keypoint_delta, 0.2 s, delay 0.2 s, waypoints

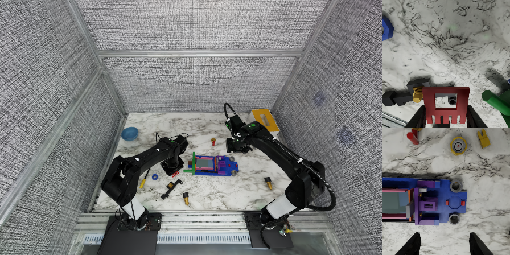R 216 715 441, 0 96 26, 100 0 0, 53. L -101 815 364, -2 100 -3, 79 3 61, 41. Camera 897, -1 77 64, 100 1 0

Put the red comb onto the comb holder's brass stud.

R500501500495499499504499500 L493526436493498516519503502
